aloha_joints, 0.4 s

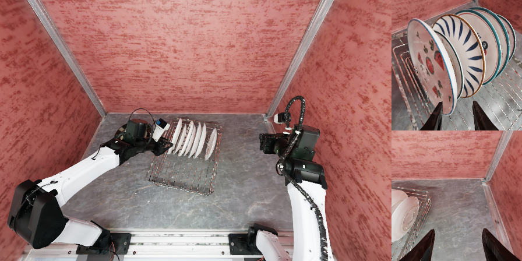R joints -16 60 65 -36 -13 -7, 328 -355 302, 86 -1 -50, -1 -100 1, 59. L joints -25 88 66 -18 21 5, 371 64 189, 49 -63 -61, -70 -70 15, 38. Camera -53 -61 799, 63 -1 -77, 0 -100 1
[-0.433, 1.539, 1.151, -0.306, 0.374, 0.095, 0.41, -0.274, 1.050, 1.139, -0.625, -0.233, -0.125, 0.63]

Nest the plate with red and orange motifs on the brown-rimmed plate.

[-0.468, 1.646, 1.190, -0.232, 0.322, 0.058, 0.40, -0.273, 1.053, 1.135, -0.647, -0.233, -0.123, 0.64]
